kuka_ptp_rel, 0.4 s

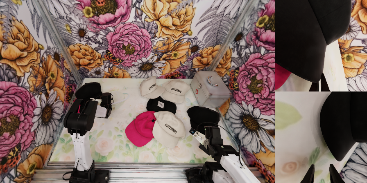R joints -3 43 13 -32 20 -53, 177 -370 36, 43 -37 -82, 58 -59 56, 27. L joints -7 122 55 35 -28 -82, 507 317 39, 81 37 -46, 55 -20 81, 5. Camera -61 58 795, 64 -1 -76, -1 -100 0

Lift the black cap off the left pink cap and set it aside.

R: GRIP(27.8)
L: PTP_REL {A1 -0.24, A2 -2.29, A3 -1.86, A4 6.08, A5 -1.89, A6 3.23}
L: GRIP(0.0)
